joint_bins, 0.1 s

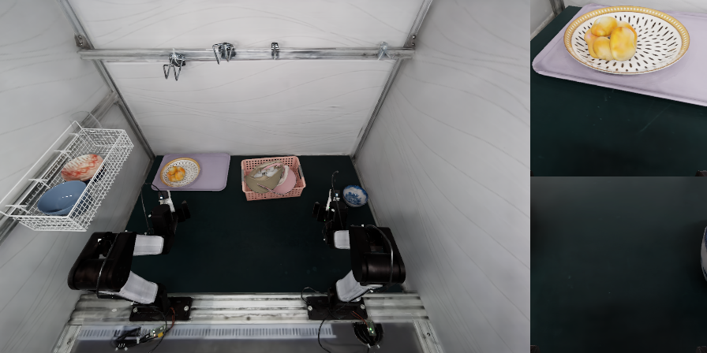R joints -3 90 24 38 6 4, 383 -337 63, 86 -14 -48, -17 -99 -1, 89. L joints -1 89 21 45 -13 -5, 377 340 83, 89 22 -39, 23 -97 -1, 89. Camera -126 -53 883, 64 -1 -77, -1 -100 0

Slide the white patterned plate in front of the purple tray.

127 122 131 118 134 136 219 126 129 136 116 126 136 255
